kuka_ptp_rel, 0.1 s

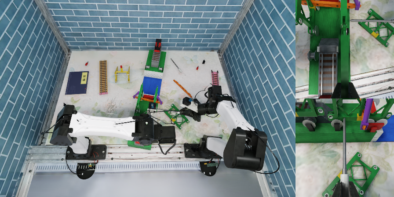R joints -7 64 34 -53 -50 -82, 184 -195 116, 16 76 -63, 98 -20 0, 11. L joints -90 96 83 -70 -30 -78, 80 -19 183, 51 -12 -85, -19 -98 2, 11. Camera -171 13 890, 49 -3 -87, -1 -100 2

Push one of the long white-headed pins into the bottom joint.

R: PTP_REL {A1 0.03, A2 0.02, A3 0.06, A4 0.01, A5 0.01, A6 0.04}
R: GRIP(0.0)
L: GRIP(0.0)
